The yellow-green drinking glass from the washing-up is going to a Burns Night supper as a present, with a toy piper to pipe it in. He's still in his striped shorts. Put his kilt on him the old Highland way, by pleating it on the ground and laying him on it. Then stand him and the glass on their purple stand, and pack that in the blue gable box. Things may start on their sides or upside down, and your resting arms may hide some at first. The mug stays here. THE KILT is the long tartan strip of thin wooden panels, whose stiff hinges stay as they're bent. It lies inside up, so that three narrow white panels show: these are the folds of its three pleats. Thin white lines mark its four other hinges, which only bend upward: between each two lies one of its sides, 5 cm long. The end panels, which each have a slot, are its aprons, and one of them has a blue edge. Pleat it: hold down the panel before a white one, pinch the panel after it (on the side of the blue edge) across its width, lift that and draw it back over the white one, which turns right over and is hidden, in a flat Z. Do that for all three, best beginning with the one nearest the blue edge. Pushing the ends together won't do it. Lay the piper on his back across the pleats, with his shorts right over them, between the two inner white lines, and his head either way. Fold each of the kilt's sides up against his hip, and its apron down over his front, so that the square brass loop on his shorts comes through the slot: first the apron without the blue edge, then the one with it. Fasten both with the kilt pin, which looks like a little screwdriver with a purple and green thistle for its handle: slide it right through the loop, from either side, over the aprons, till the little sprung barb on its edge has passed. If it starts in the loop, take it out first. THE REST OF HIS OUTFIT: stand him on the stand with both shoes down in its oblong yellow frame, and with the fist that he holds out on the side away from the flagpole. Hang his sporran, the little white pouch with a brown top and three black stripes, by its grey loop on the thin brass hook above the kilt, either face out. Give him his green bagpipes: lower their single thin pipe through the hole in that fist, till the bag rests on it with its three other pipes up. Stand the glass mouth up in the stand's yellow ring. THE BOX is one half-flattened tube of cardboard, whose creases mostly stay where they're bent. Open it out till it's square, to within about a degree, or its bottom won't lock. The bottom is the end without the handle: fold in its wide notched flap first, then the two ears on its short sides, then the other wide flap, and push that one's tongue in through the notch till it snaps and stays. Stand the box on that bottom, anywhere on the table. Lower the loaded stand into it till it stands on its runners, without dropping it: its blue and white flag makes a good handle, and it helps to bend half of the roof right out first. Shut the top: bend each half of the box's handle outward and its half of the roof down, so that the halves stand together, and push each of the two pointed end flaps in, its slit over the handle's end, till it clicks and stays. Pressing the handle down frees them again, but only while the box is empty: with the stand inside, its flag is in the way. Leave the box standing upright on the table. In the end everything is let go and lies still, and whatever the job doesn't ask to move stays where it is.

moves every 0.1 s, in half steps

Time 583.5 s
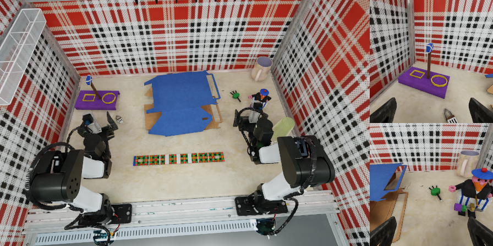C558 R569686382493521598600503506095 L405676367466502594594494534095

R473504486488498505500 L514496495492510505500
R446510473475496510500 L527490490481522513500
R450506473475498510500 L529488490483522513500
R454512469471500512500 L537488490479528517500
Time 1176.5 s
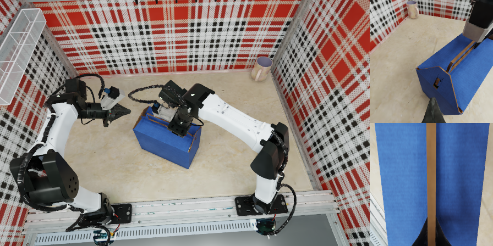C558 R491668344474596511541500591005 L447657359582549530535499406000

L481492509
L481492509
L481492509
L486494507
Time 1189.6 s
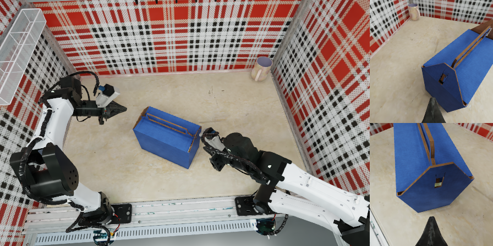C558 R517669326438560550562499578000 L444655361583547530534500406000

R498492502502500502500
R500500500500500500500
hold
R498490502
R496484504504500504500
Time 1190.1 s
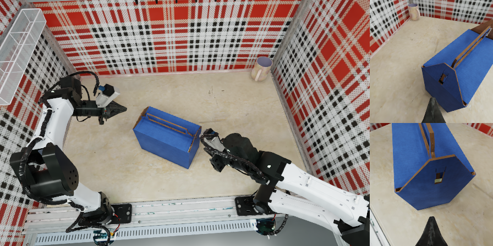C558 R518671326439562549562499578000 L444655361583547530534500406000

R496482504506500506500
R496480504506500506500
R496478504505500508500
R496480504506500506500
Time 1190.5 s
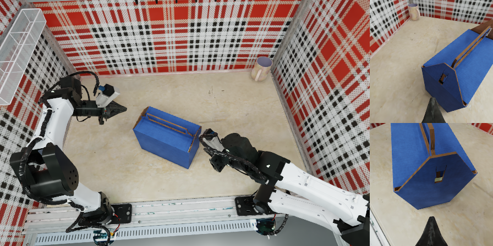C558 R518671326440563549562499578000 L444655361583547530534500406000

R496480504506500506500
R496480504506500506500
R496480504506500506500
R496480504506500506500
R496480504506500506500
R496480504506500506500
R494480504504500506500
R494482504504500506500
R494482504504500506500
R494482504504500506500
R494482504504500506500
R494482504504500506500
R496482504504500506500
R496482504504500506500
R496484504504500506500
R496486504504500504500
R496486506
R496488506
R496488506
R496486506
R496488506
R496488506
R496488506
R496488506
R496486506
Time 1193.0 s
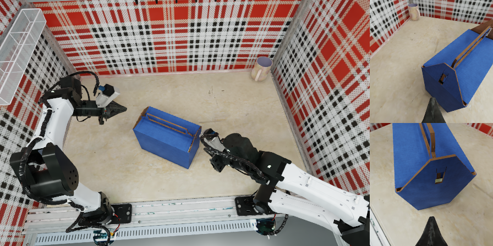C558 R518670326439562549562499578000 L444655361583547530534500406000

R496488504
R496490504
R496490504
R498490504
R498492502
R498492502
R498492502
R491468509507504508500
R485446515511506515500
R481434517515506519500
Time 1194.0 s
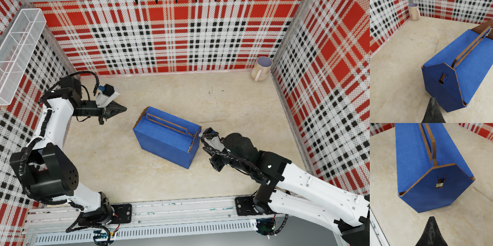C558 R516666326436558551562499579000 L444655361583547530534500406000

R481430519515506521500
R481440521513506519500
R481446521511506517500
R485458517507506512500
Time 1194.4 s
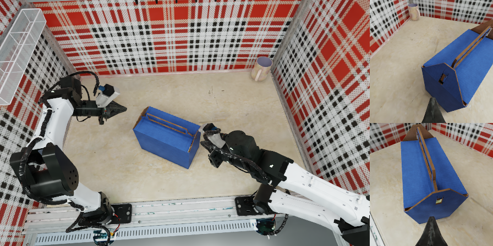C558 R514660328433551554562499578000 L444655361583547530534500406000

R491470513505506510500
R498484506504504506500
R502494500502502502500
hold
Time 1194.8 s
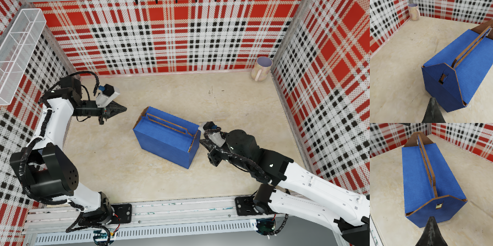C558 R513659328432549555562499578000 L444655361583547530534500406000

hold
hold
hold
hold
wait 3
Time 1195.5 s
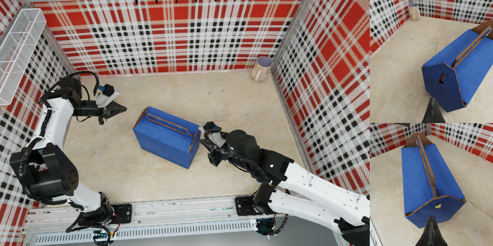C558 R513659329432549556563499578000 L444655361583547530534500406000

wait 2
R490504503
R481504509
R473504512
R469498516
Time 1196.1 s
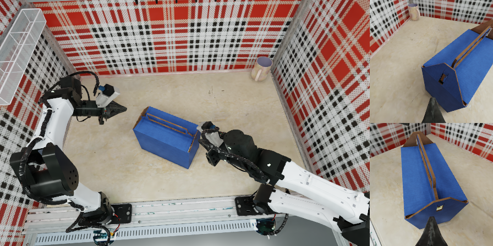C558 R512660329433550555563499578000 L444655361583547530534500406000

R467492518
R467484518502502506500
R465474520505502508500
R465478520505502508500
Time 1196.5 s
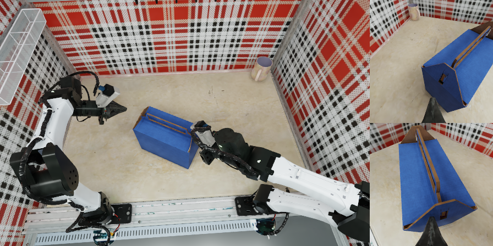C558 R508663331434552555563499577000 L444655361583547530534500406000

R465484520505500508500
R467488520503500508500
R475484514503500508500
R481482511504500506500
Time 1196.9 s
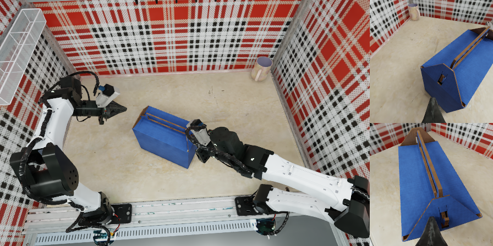C558 R504663333434551555564499577000 L444655361583547530534500406000

R506478498504500506500
R527474488
R543470481
R550482477
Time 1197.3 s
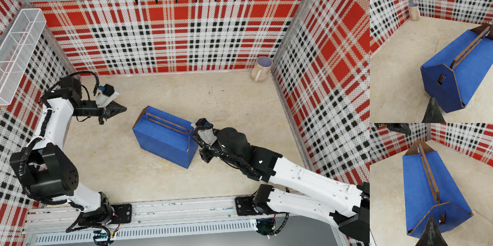C558 R507656331431544557564500577000 L444655361583547530534500406000

R545506479496498494500
R531526486493498488500
R527532486491496485500
R525530486493496488500
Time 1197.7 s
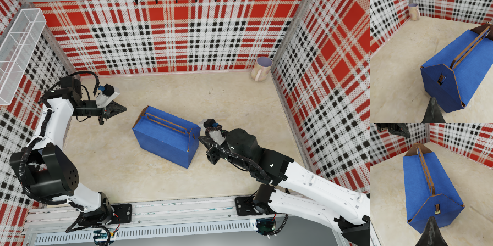C558 R512655329431545557564501577000 L444655361583547530534500406000

R525522486495496490500
R523518485497496492500
R521522487495496490500
R521524487495496490500
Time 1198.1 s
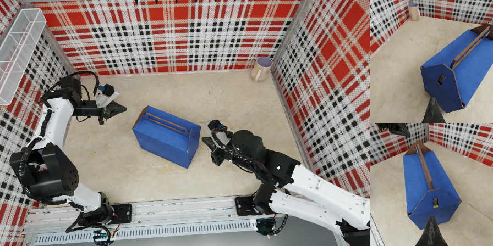C558 R515654328431545557564501576000 L444655361583547530534500406000

R521522487495496490500
R515520489497496492500
R510522493497496492500
R506522496497496492500
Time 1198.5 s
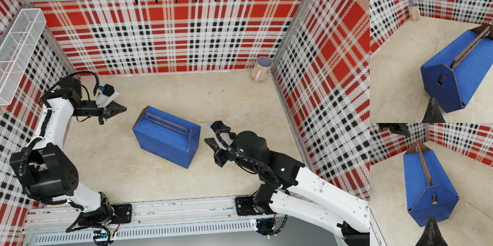C558 R517653327431545557564501577000 L444655361583547530534500406000

R504524496497496490500
R502524496497496492500
R502522496497496492500
R502522496497496492500
R502522496497496492500
R504520494497496492500
R504520494497496492500
R502520496497496492500
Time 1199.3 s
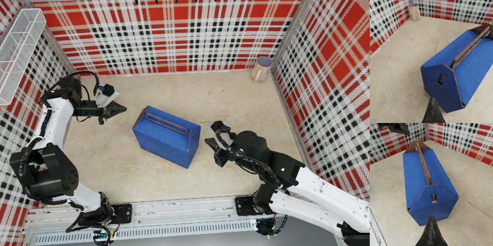C558 R517654327432545557564501576000 L444655361583547530534500406000

R502520496497496492500
R502518496498496494500
R502516496498496494500
R502518496498496494500
R502518496496496494500
R502518496496496494500
R502520496496496494500
R514488499500498498540 L489482511500500498540
R526456500504498502540 L476466525500502494540
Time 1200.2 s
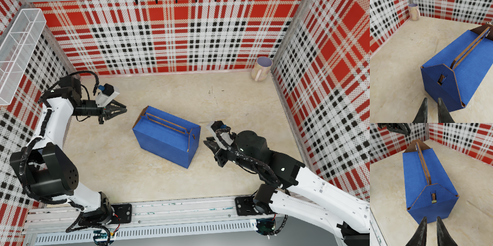C558 R518654327432546557565501576027 L443654362583547530534499406026

R536446500504498500540 L466454534500502494540
R536438496504496500521 L464454532500502494521
R535454492500494496513 L471456522498502494513
R535468490498492494500 L473456520498504494500
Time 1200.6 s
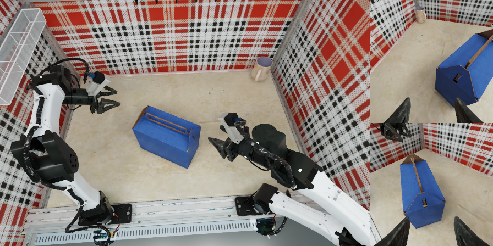C558 R525642329432540561567501574059 L436648370582547532535502406058

R523490489497490492500 L483468509496504494500
R509500487497490492500 L496484498494504494500
R497512484495488492500 L507496486494502494500
R497516488495490492500 L507498488496502496500
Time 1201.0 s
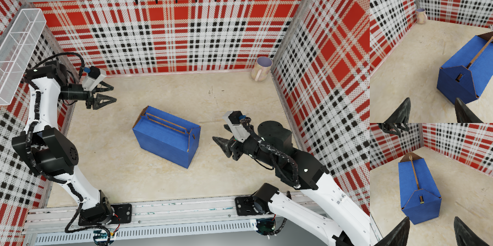C558 R527642329433543560567501574059 L433645371583547531535500406058

R497518490495492492500 L506500492
R497520492495492492500 L506500492498502500500
R494524494495492492500 L506502492
R494526494495492492500 L506502492
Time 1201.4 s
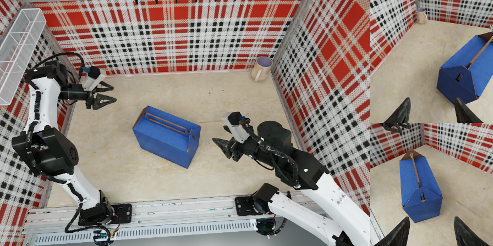C558 R527643328432544559566500575059 L433645371583547531535500406058

R496526496495494492500 L506502492
R496524496495494492500 L506502494
R496524496493494492500 L504502492
R496524496493494492500 L504502494
R496524496495494492500 L504502494
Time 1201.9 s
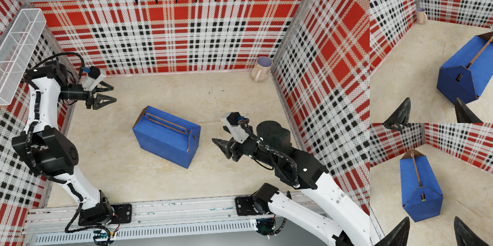C558 R527643328432544559565500576059 L433645371583547531535500406058

R496520496494494494500 L504502494
R498520496494496494500 L504502494
R498520496494496494500 L504502494
R496520494494496494500 L504502494
R498520496496496494500 L502502494
R498520496496496494500 L504502494
R498520496496496494500 L502502494
R498520496494496494500 L502502494
R498520496494496494500 L502502494
R498520496494496494500 L504502494
R498520496496496494500 L504502494
R498520496496496494500 L502502494
R498518498496496494500 L502502494
R500518498496496494500 L502502494
R498518498496496494500 L504502494
R498518496496496494500 L502502494
